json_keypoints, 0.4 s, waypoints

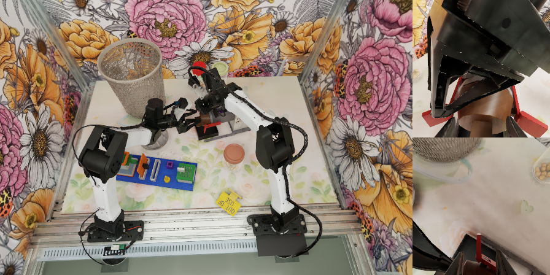R 469 -23 148, 43 40 -81, 69 -73 0, 33. L 420 -1 137, 32 -92 -23, -94 -33 -1, 51. Camera -155 -19 937, 51 -2 -86, -4 -100 0
{"right": {"points": [417.9, -70.9, 245.7, 450.9, -3.5, 148.3, 487.6, -42.3, 148.5]}, "left": {"points": [381.6, 109.7, 164.0, 386.8, -12.2, 136.4, 453.6, 11.0, 137.0]}}

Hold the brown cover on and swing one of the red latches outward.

{"right": {"points": [423.4, -65.1, 246.0, 463.0, 2.7, 152.7, 492.6, -28.0, 152.8]}, "left": {"points": [381.8, 109.5, 163.8, 386.9, -12.4, 136.7, 452.9, 10.2, 137.3]}}
